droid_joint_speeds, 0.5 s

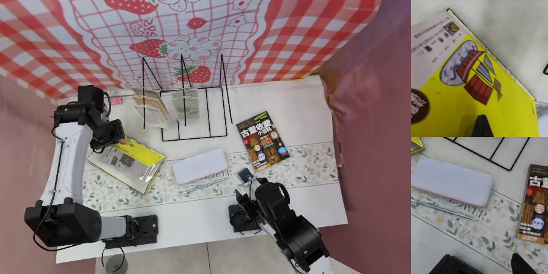R joints 26 19 45 -80 -1 -2, 96 -179 171, 51 28 -81, 48 -88 0, 59. L joints -1 98 83 -77 1 -13, 299 223 137, -3 -1 -100, 20 -98 0, 0. Camera 101 -53 910, 22 -3 -98, -12 -99 0

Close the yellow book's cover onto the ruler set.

[0.00, 0.00, 0.00, 0.00, 0.00, 0.00, 0.37, 0.18, -0.18, -0.69, 0.48, 0.00, 0.13, 1.00]
